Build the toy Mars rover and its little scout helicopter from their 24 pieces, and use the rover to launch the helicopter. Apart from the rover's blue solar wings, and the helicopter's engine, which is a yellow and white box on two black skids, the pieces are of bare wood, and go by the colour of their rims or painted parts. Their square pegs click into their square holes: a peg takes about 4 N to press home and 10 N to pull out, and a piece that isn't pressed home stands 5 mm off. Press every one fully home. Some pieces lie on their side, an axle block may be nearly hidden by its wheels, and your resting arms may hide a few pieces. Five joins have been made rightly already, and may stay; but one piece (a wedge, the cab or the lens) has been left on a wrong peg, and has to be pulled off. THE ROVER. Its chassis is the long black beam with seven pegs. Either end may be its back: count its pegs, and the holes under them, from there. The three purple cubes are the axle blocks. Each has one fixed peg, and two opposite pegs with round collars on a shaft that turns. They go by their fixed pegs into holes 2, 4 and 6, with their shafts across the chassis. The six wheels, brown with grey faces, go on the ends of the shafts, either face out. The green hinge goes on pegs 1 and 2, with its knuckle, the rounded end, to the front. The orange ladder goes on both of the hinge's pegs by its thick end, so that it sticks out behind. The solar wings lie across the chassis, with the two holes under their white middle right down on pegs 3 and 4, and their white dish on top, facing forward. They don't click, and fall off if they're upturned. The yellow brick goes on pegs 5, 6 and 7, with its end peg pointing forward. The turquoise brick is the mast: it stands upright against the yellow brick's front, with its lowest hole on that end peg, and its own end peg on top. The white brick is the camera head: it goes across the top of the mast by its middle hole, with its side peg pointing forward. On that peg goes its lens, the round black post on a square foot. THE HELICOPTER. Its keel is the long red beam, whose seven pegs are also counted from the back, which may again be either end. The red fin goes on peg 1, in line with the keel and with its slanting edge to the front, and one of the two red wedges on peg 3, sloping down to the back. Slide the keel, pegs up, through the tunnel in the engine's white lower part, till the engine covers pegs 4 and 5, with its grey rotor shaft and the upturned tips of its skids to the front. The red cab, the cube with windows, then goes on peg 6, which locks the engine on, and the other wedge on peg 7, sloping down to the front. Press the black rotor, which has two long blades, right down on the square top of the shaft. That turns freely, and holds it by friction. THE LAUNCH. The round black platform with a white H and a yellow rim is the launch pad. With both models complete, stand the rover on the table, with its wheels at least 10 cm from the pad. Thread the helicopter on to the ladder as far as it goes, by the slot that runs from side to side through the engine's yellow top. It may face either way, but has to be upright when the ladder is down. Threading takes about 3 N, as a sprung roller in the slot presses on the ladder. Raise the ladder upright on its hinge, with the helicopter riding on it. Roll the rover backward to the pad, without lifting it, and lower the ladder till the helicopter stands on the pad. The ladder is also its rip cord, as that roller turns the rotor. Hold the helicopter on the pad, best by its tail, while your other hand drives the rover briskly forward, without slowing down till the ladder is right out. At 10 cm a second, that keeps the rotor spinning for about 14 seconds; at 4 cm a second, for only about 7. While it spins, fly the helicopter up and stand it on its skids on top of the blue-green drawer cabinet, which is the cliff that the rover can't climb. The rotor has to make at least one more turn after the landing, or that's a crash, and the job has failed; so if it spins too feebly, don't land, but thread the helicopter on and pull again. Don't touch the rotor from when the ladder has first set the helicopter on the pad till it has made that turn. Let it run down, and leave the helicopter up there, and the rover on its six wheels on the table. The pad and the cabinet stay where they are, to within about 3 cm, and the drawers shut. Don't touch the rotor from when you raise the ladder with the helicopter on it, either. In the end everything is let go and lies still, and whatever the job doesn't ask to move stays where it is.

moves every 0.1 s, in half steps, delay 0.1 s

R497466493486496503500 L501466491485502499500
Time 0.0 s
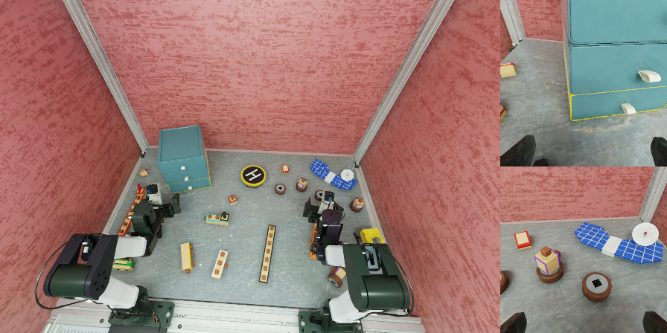C551 R573697368517529594599498483094 L417698375503530595600492500094

R492430484472494506500 L501430485470502501500
R481396469462492508500 L507396469462504502500
R476394454455490511500 L513396452453506501500
R468446422436490512500 L518452420434508502500
R462488401423490511500 L520492398422508504500
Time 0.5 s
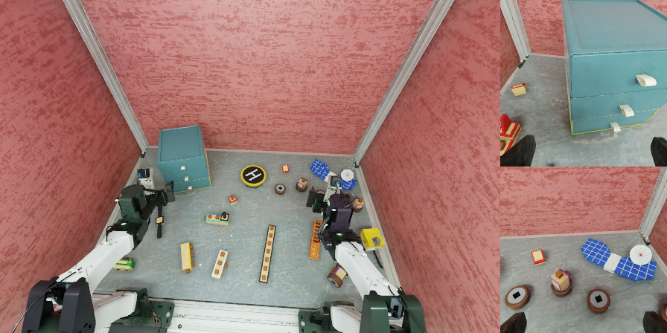C551 R571674366512536593599500487094 L417674373503537593600492500094

R457500384420492510500 L525498383422510504500
R452488377426492509500 L525486377428508507500
R458484381434496506500 L519482383435506508500
R468486390442498505500 L514486394443504507500
R476492404450500504500 L505496408452502508500
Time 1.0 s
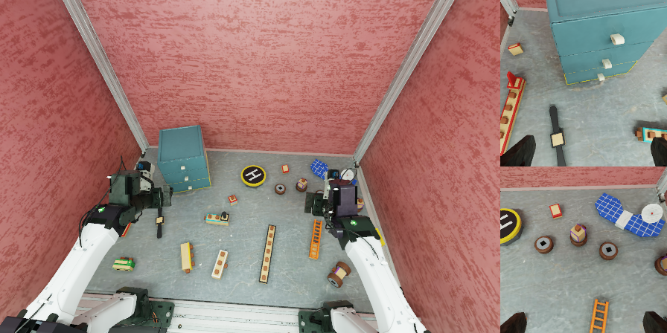C551 R562665349503570571600501494094 L423665356507571571600494496094

R488504430462502502500 L499508432462500506500
R490504442467502502500 L500506444466500507500
R490500452470502501500 L501496452471500507500
R489488459475500501500 L501486459476500505500
R488484464479500502500 L501484463481500505500
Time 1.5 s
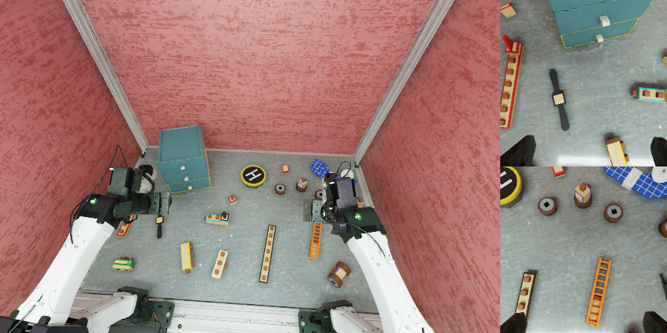C551 R559665340502582556600501494094 L424665347506583555600496495094

R491488465481500501500 L498488467482500505500
R493492471486500501500 L500490472487500505500
R492490473481500501500 L499490475481500505500
R492488475475500501500 L499490475477500507500
R491486476470500501500 L499488477473502508500
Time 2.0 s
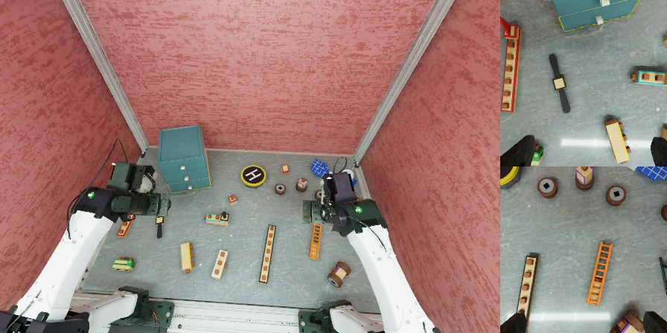C551 R558663336502588547600501494094 L424663343505589546600497495094

R492492475477500501500 L499492475477502507500
R495496472483500500500 L497494475485500506500
R497496475490500502500 L496496478491500505500
R498492484 L496494484
R498492490 L496492491
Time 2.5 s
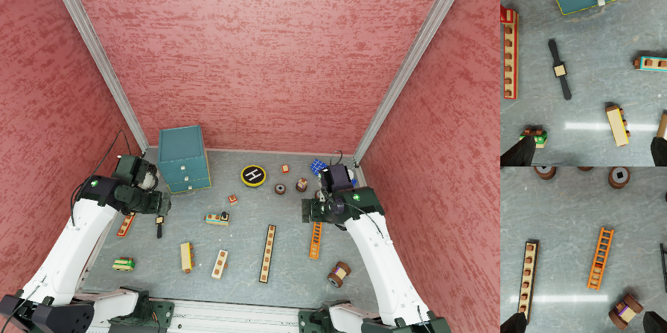C551 R557663334502593536600500494094 L425663341503593536600499494094

R497490493 L497490493
R498492494 L498492494
R499494496 L499494496
hold
hold
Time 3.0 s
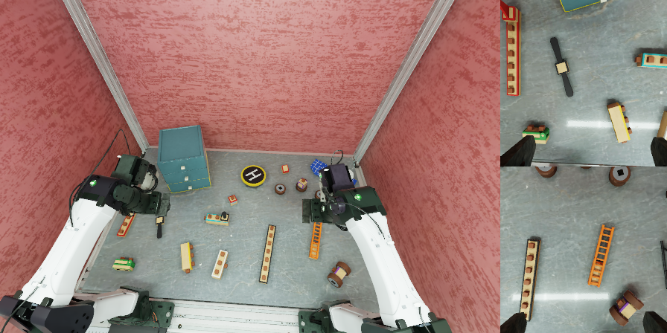C551 R557662333501593536600501494094 L424662340501593536600501495094

hold
hold
hold
R513508527497494499476
R527518552493488498476
R535526568490482497488
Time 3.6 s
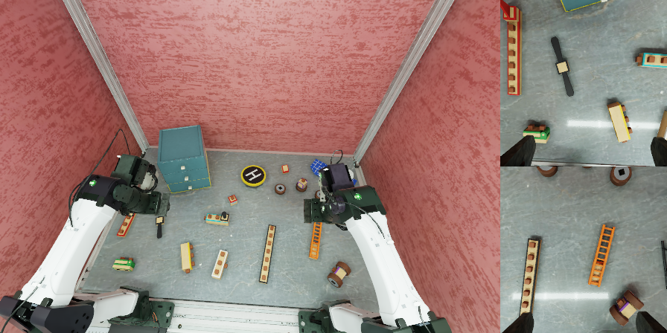C551 R557662334501594535600501495077 L424662340501593536600501495094

R539534577492482497500
R534532577495480498500
R534530581499480498500
R526520561502484499500
R526524561502486499500
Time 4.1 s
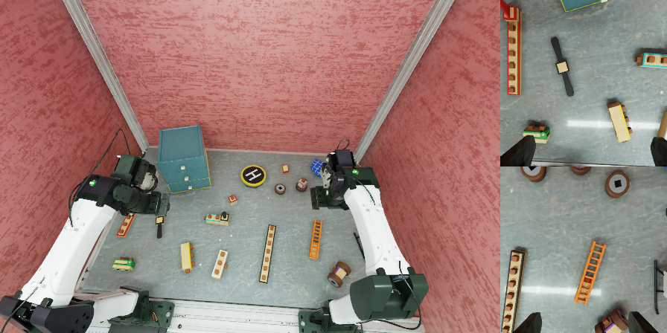C551 R565669348500596528600500501071 L424662340501593536600501495094

R529526564500486500500
R537534580499486498500
R530532561499488498500
R529536557497488499500
R529534559498488501500
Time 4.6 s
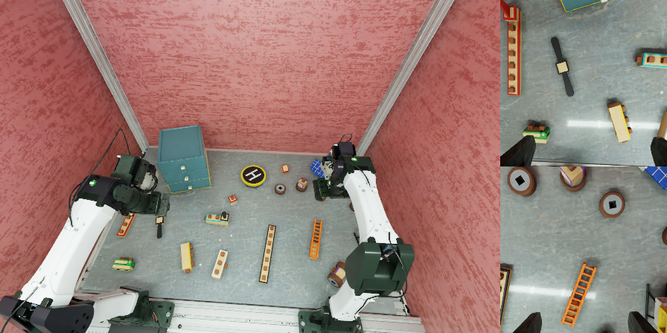C551 R570675360499597526600499507071 L424662340501593536600501495094

R537540574498488501500
R532538554497490499500
R530544549497490499500
R528546551497488499500
R536552565498488501500
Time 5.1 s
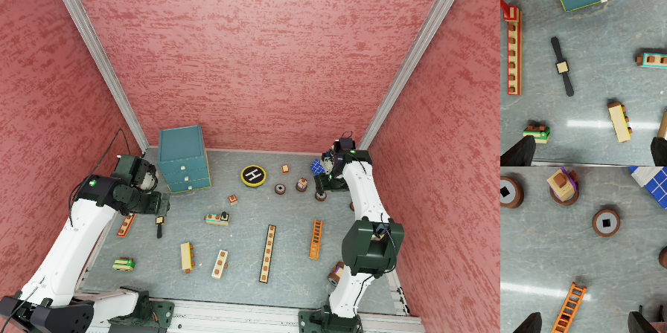C551 R574681371498597524599499511071 L424662340501593536600501495094

R530546550498492501500
R530556544496490500500
R527558543496488500500
R528564551496488500500
R526560539496490500500
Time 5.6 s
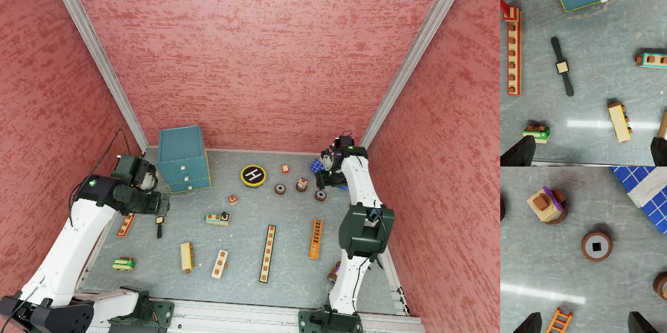C551 R580691382497598522599499517071 L424662340501593536600501495094

R522558524494492500500
R517550515496492501500
R517546515498492501500
R516546513498492501500
R514546509496494501500
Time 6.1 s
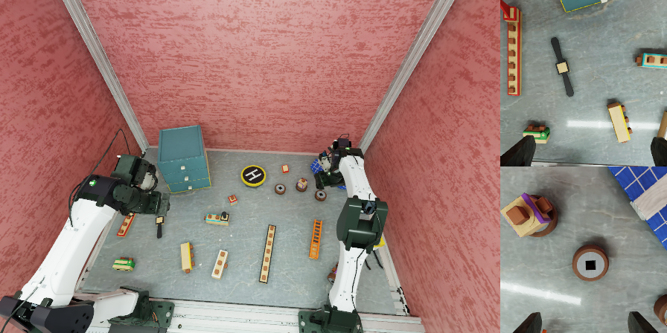C551 R581699386497598520598499520071 L424662340501593536600501495094

R513544506496494501500
R512542504494496502500
R511540502494496502500
R511542502494496502500
R511540502494496502500
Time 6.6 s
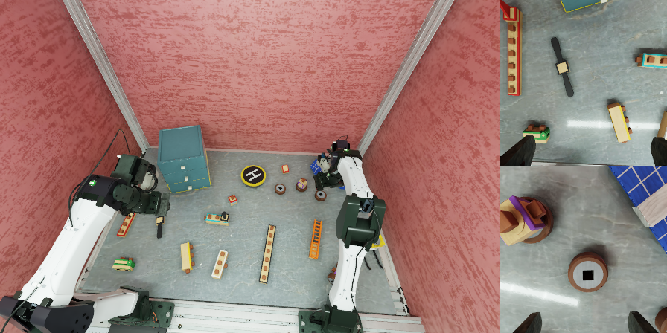C551 R582703387497598519598499522071 L424662340501593536600501495094

R513532501
R513528499
R511522500
R511518500
R510518498
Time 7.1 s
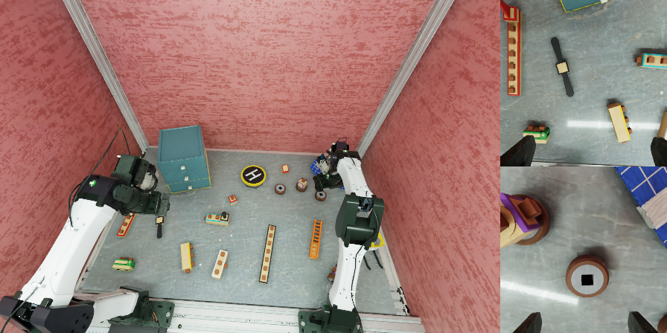C551 R582705388497598518597499523071 L424662340501593536600501495094

R510518498
R508516499
R504512499
R500506500
hold
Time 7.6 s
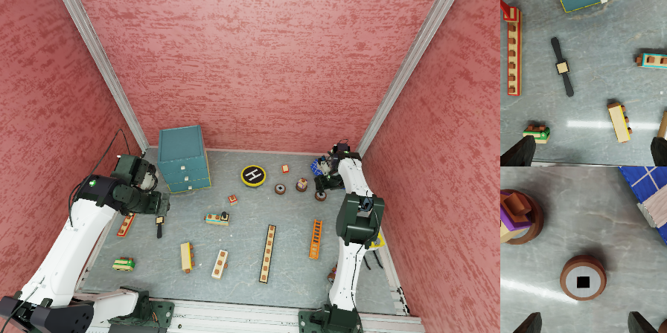C551 R584708388496599516597500523071 L424662340501593536600501495094

hold
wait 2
R498516501
R494534502
R494536500
R492546497
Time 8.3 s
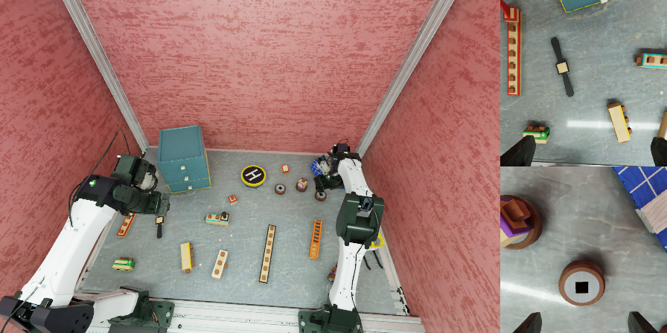C551 R584710388496598518597500524071 L424662340501593536600501495094

R494544500
R494546500
R495538498
R494536496
R494530496
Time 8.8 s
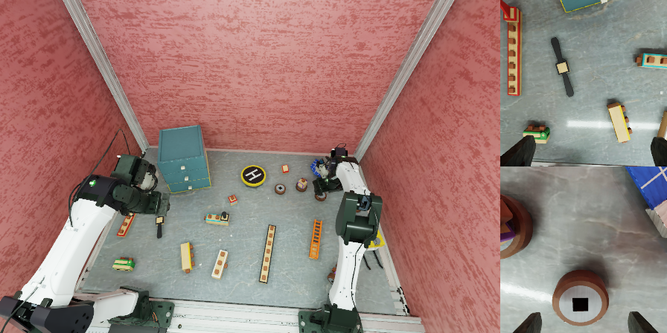C551 R584715389496598518597500524071 L424662340501593536600501495094

R493532494
R493536494
R493536492
R493536494
R493528492
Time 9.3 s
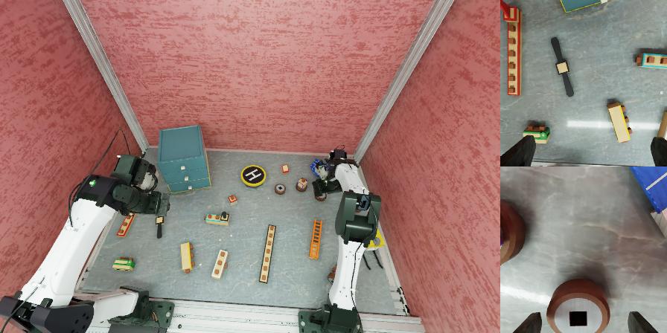C551 R584718390496598519597499524071 L424662340501593536600501495094

R495522491
R494518490
R494518490
R493518488
R493518488
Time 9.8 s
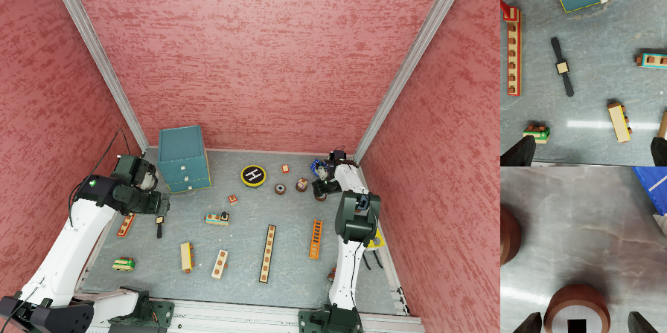C551 R584719390496598519597499524071 L424662340501593536600501495094

R494514490
R493508494
R495504498
R497502499
hold
